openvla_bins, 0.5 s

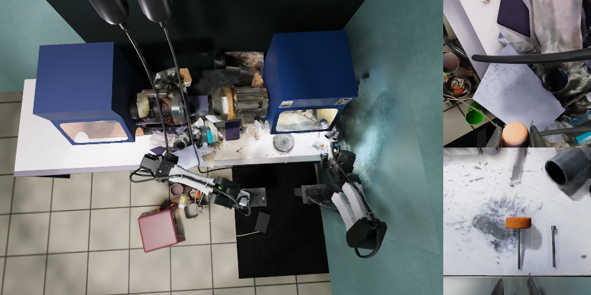R 556 42 1174, -4 -41 91, 100 -5 2, 17. L -246 67 1053, -11 -15 98, 33 -94 -11, 21. Camera 1190, 0 -18 -98

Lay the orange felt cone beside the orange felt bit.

132 121 83 128 128 128 94 181 121 131 132 121 172 27
